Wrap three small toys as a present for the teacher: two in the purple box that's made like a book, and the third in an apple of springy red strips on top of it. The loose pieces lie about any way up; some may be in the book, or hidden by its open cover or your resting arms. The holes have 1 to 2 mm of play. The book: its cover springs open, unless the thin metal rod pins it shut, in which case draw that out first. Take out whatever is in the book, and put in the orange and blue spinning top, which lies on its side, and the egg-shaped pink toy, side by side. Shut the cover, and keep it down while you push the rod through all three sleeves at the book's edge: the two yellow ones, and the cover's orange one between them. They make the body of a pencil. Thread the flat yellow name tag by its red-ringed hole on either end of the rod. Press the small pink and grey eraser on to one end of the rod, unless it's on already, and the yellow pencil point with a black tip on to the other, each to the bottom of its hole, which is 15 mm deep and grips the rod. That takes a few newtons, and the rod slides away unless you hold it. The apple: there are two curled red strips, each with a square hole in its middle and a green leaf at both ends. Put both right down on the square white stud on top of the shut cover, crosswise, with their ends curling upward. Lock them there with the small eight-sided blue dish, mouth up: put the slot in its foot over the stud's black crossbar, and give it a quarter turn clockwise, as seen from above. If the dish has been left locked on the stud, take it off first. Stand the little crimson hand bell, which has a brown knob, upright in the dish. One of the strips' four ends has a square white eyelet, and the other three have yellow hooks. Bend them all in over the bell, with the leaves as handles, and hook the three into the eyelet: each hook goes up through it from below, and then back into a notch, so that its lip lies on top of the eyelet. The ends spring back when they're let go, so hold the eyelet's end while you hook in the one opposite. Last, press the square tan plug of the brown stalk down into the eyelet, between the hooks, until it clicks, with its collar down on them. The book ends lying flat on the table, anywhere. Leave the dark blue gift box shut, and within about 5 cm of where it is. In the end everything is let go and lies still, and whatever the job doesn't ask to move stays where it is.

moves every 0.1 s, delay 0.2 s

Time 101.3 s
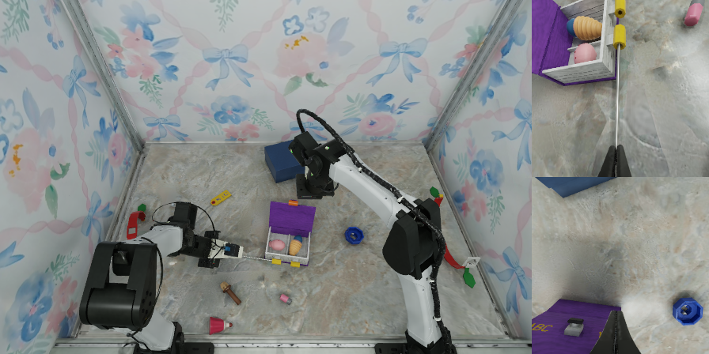C552 R532693381499597524600501500000 L477713345573568511484531406003

R493481463504501501500
R492481457
R494485456
R497493454
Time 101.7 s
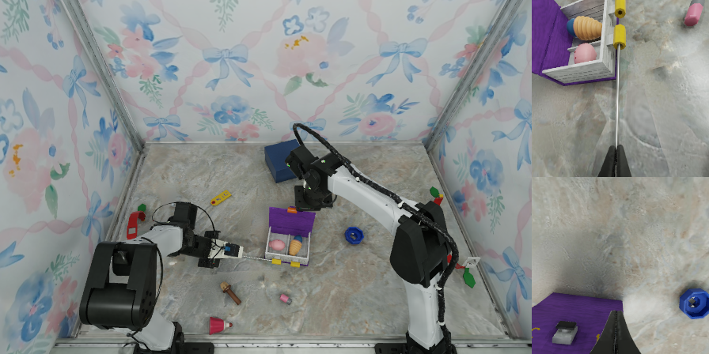C552 R530694372500597525600501499000 L477713345573568511484531406003

R498499454
R498506456
R498511459
R499516465
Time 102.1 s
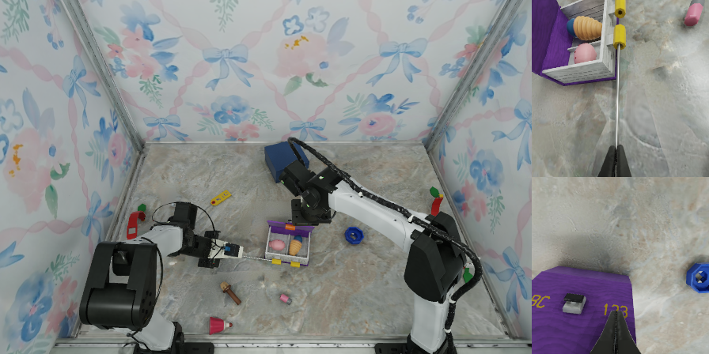C552 R528695359500597525600500500000 L477713345573568511484531406003

R499518470
R500515476
R501514480
R501513483
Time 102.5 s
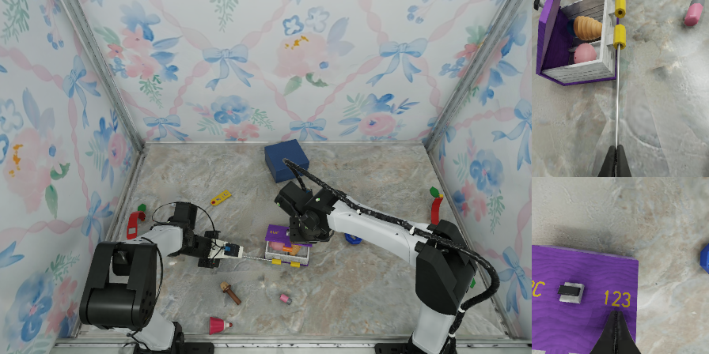C552 R527702351501597526600500499000 L477713345573568511484531406003

R501512485
R502510486
R502508488
R503508489
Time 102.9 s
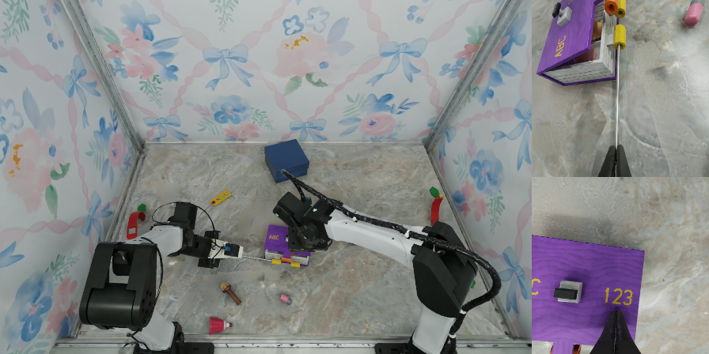C552 R526706349500596526600500498000 L477713345573568511484531406003

R503508489
R503509489
R503509489
R503508489
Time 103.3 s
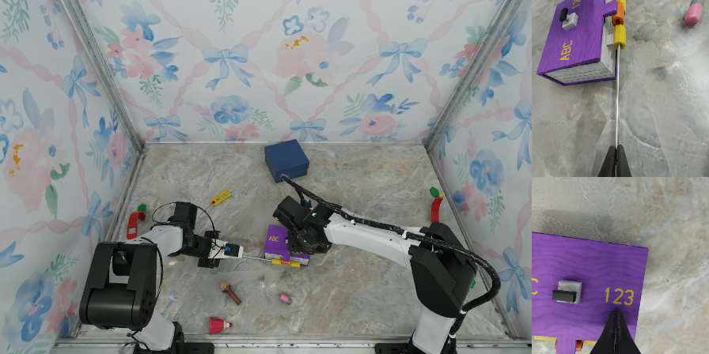C552 R526709348500596527600501498000 L477713345573568511484531406003

R503506489
R504504490
R504504490
R504504490
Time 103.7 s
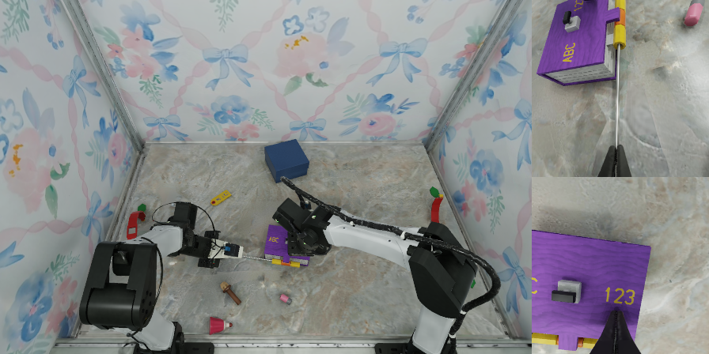C552 R526709348499596527600501498000 L477713345573568511484531406003

R504504490
R504504490497499499500
R504504490496499498500
R504504491496499498500
R504504492497499498500
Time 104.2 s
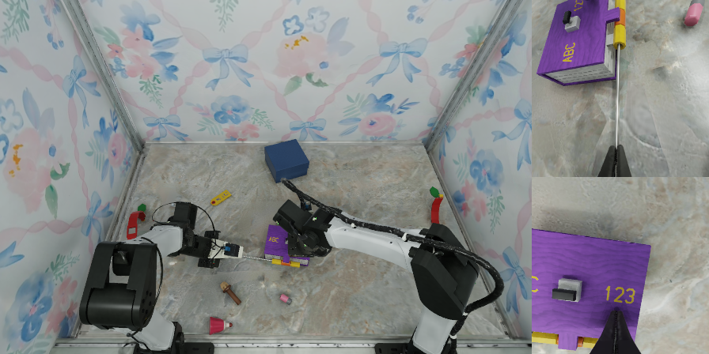C552 R526709348499596529600502498000 L477713345573568511484531406003

R504504493497499498500
R503503494497499499500
R503503496497500499500
R503503496497500499500
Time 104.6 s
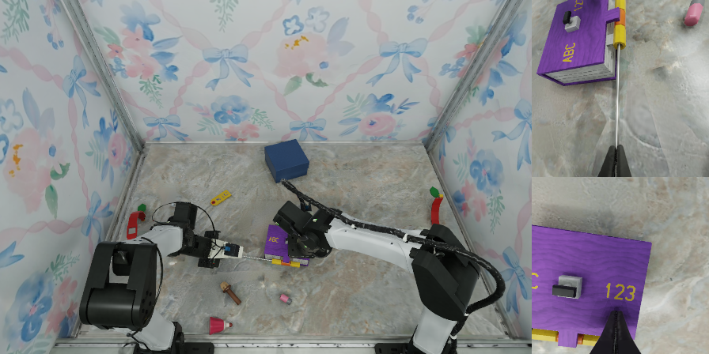C552 R526709347499596529600502498000 L477713345573568511484531406003

R503503496497500499500 L505500499
R503503496497500499500 L509500498
R503503496497500499500 L514500498
R503503496 L517500497
R503503496 L519500498500499500498
R503503496 L521500497
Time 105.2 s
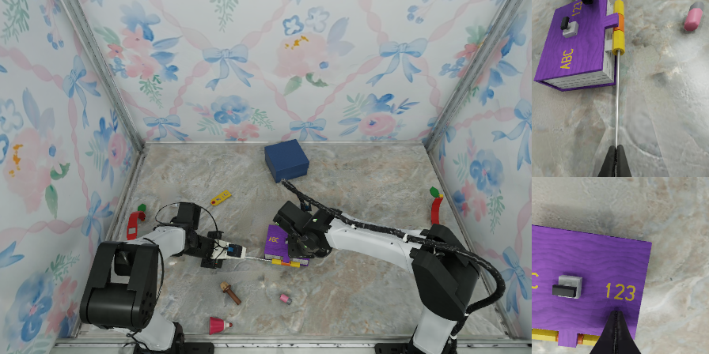C552 R526709347499596528600502498000 L480714344573567510483532407003

R503503497 L523500496
R503503496 L523500496
R503503496 L515500497
R503503497 L514500497
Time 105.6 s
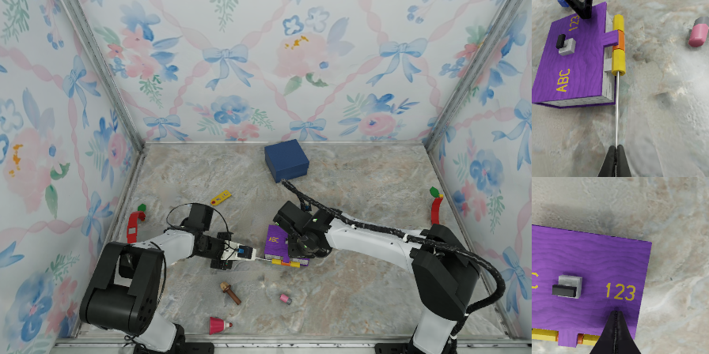C552 R526709347499596528600502498000 L488713343573567510483532407002

R503503497 L513500497
R503503497 L514500498
R503503497 L509500499
R503503497 L507500499
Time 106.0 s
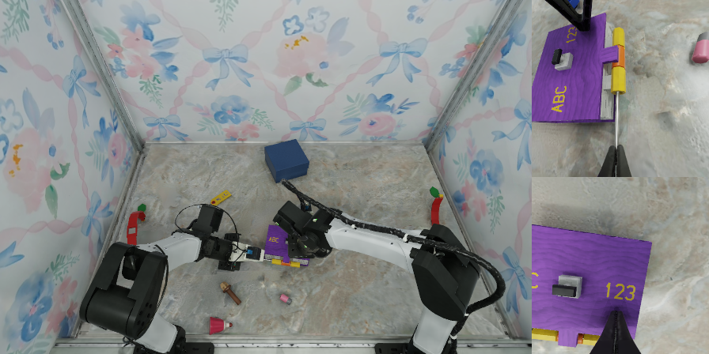C552 R526709347499596528600502498000 L492713342573567509483531406002

R503503497 L507500499
R503503497 L509500499
R503503497 L509500499
R503503497 L509500499
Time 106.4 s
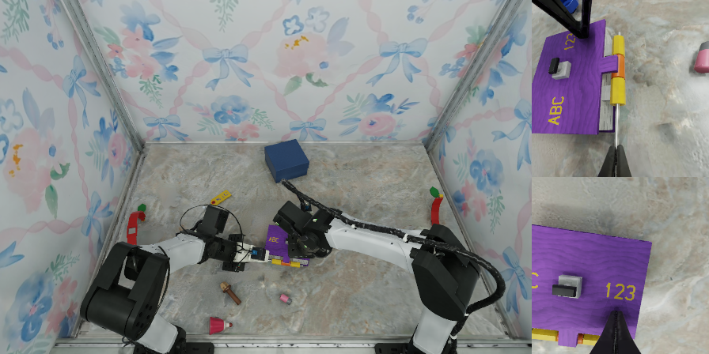C552 R526709347499596528600502498000 L495714342573568509483531406002

R503503497 L507500500
R503503497 L504500500
R503503497
R503503497
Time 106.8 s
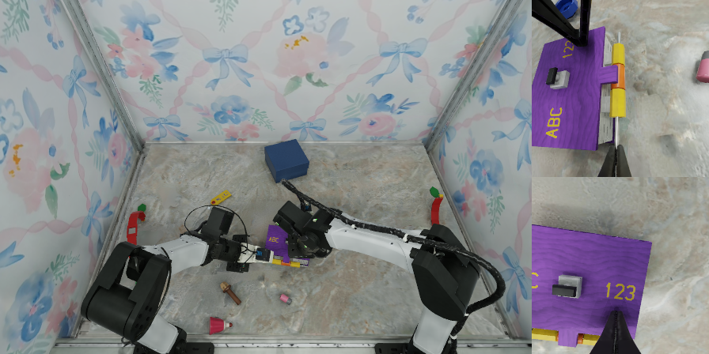C552 R526709347499596528600502498000 L497713341573568509483531406002

R503503497
R503503497
R503503497
R503503497
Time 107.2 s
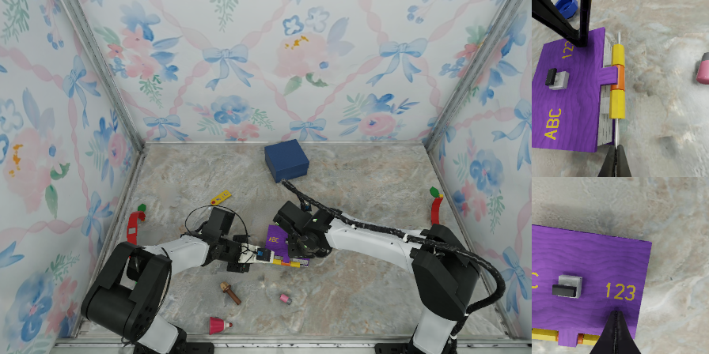C552 R526709347499596528600502498000 L497714341573568509484530406002

R503503497
R503503497
R503503497
R503503497
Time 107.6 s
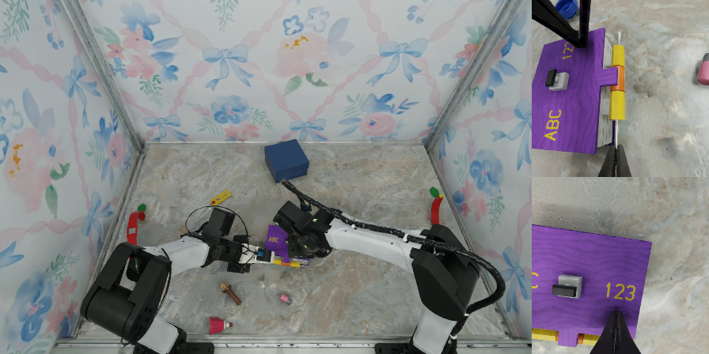C552 R526709347499596528600502498000 L497714341573568510484531406002

R503496497
R502489497499500499500
R502482497
R500475499501500500500
R500467504503499501514
R499459511506499503505
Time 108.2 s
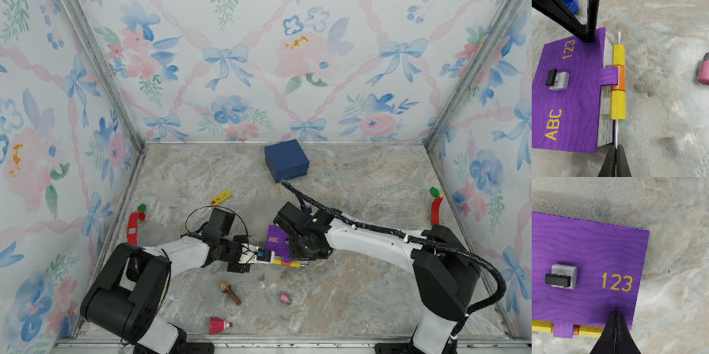C552 R528709343502598522600498499000 L497714341573568510484531406002

R510455512505492502500
R522455510503485500500
R532464506500480497508
R538473505498477495509
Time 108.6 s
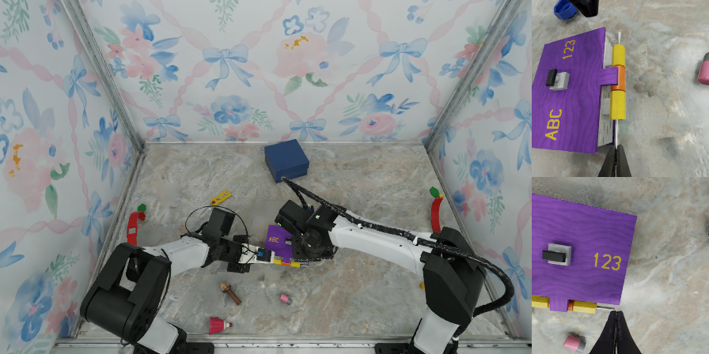C552 R531702340502598519600496506000 L497713341573568510484531406002

R539483502497475493509
R541490499496473492500
R541492499496472492505
R541491501496472493500
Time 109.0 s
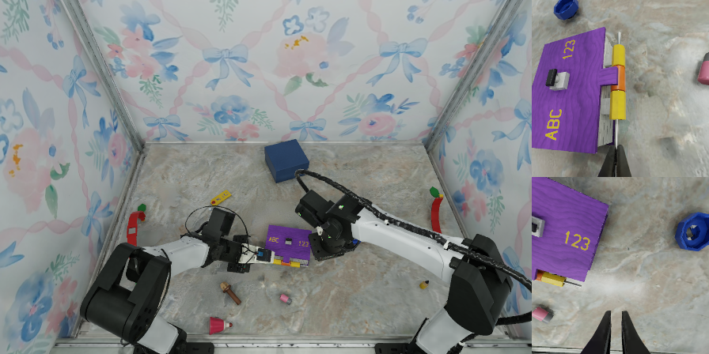C552 R543698338506599511596491526011 L497713341573568510484531406003

R540491501496472493506
R540492501496472493505
R541494500496471493506
R542495500496471493500
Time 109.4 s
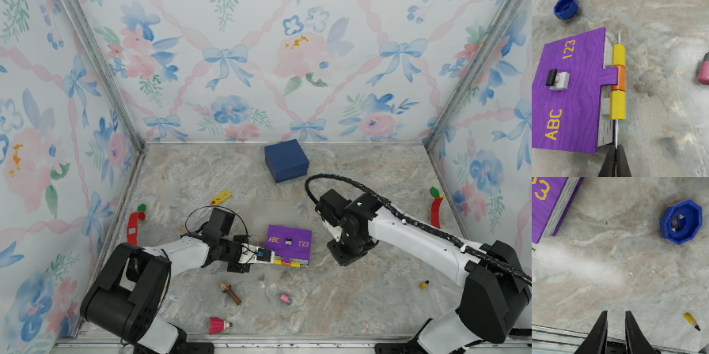C552 R556698335511599504586489550018 L497713341573568510484531406003

R543496501496471492506
R544497502496471491500
R545499502497471490506
R546499502497471490500
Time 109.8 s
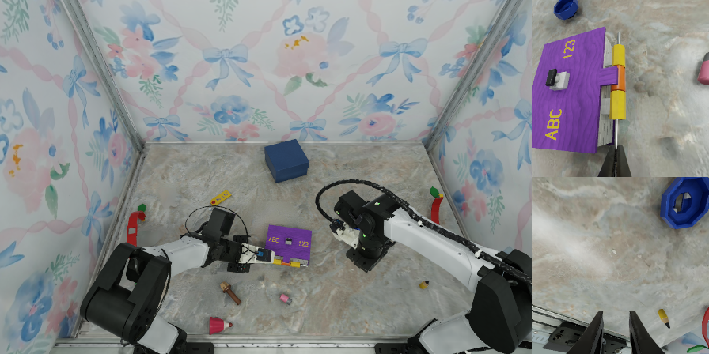C552 R570700330517598496568491573026 L497713341573568510484531406003

R547500502497471490506
R547500503496470489500
R548501503496470489500
R547502504496470489500
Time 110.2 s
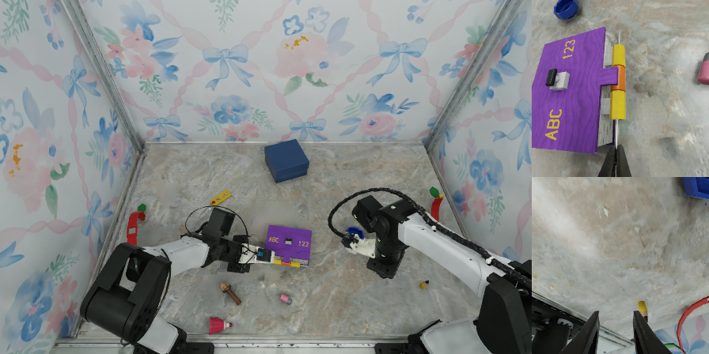C552 R583703326526596492548494588032 L497713341573568510484531406003

R545503506497471489500
R540502508498474490500
R534501511500477491500
R524498514502483493500
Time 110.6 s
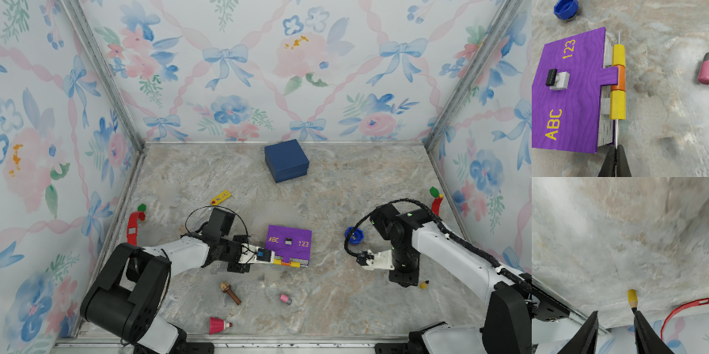C552 R593706322533594491528499596032 L497713341573568510484531406003

R521498514503486493500
R520498513503488493500
R521499511503490493500
R519498511503491493500
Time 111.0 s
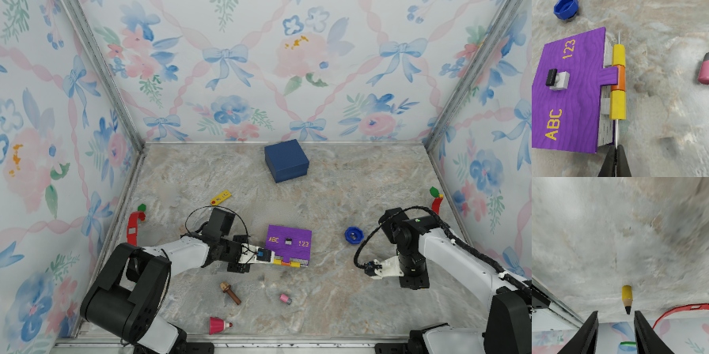C552 R598708322537593493514502599032 L497713341573568510484531406003

R518497512503492494500
R517497512503493494500
R518496511503493494500
R517496511504493493500
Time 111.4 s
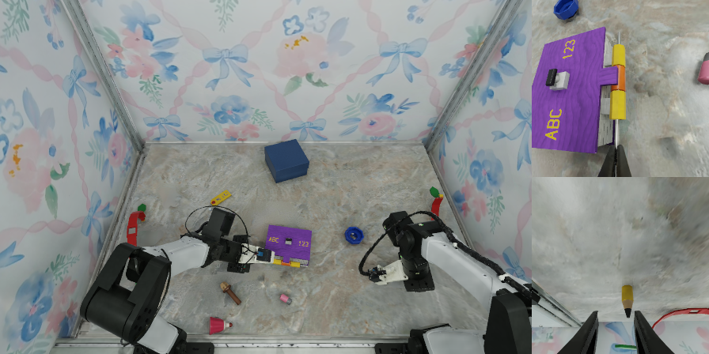C552 R601710322539592494508504600032 L497713341573568510484531406003

R515495511504495494500
R512493512504497494500
R511492513505498495500
R511492512505499495500
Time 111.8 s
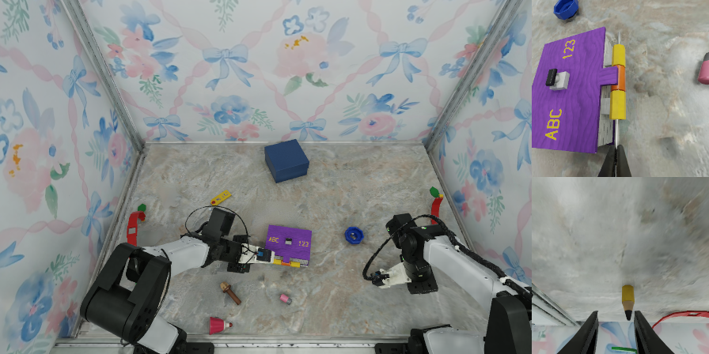C552 R603711321540592495503504600032 L497713341573568510484531406003

R510492512505499495500
R510492511504499495500
R508493510504499496500
R506494508503499497500
